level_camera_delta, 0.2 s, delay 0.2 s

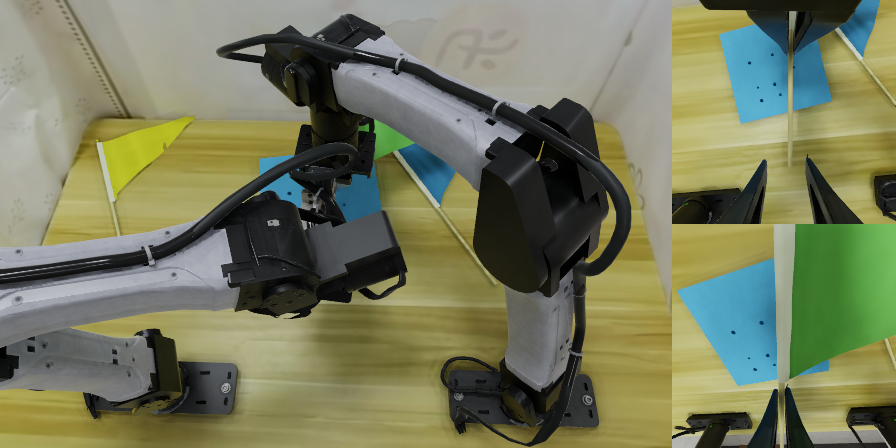R -10 594 354, -1 100 0, 99 1 -14, 5. L -33 575 224, 6 89 45, 99 0 -13, 36. Camera 715, -1 90 44, 100 1 0

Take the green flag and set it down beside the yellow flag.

R497502497500500499495 L500500500500500500499
